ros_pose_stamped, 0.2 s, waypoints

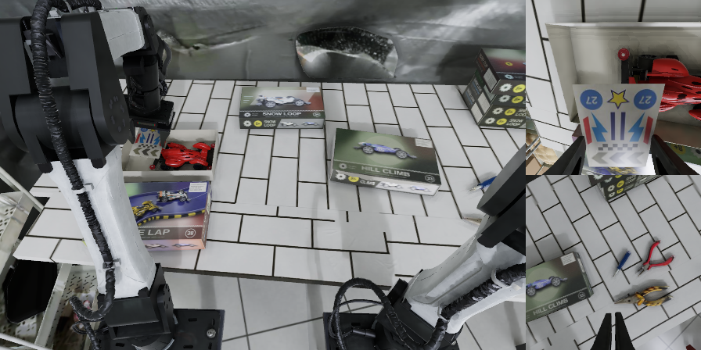R 279 -422 255, 42 -25 -87, -53 -85 -1, 4. L 363 279 94, -5 22 -97, 5 -97 -23, 60. Camera -107 3 549, 63 3 -77, 3 -100 -2
right_pose: {position: {x: 0.2785, y: -0.4223, z: 0.2550}, orientation: {x: 0.931, y: -0.266, z: 0.242, w: 0.065}}
right_gripper: {position: 0.0040}
left_pose: {position: {x: 0.3631, y: 0.2787, z: 0.0940}, orientation: {x: -0.993, y: -0.027, z: 0.024, w: 0.113}}
left_gripper: {position: 0.0596}

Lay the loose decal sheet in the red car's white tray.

right_pose: {position: {x: 0.2785, y: -0.4223, z: 0.2551}, orientation: {x: 0.931, y: -0.265, z: 0.242, w: 0.065}}
right_gripper: {position: 0.0034}
left_pose: {position: {x: 0.3811, y: 0.3182, z: 0.0787}, orientation: {x: -0.992, y: -0.016, z: 0.010, w: 0.121}}
left_gripper: {position: 0.0489}
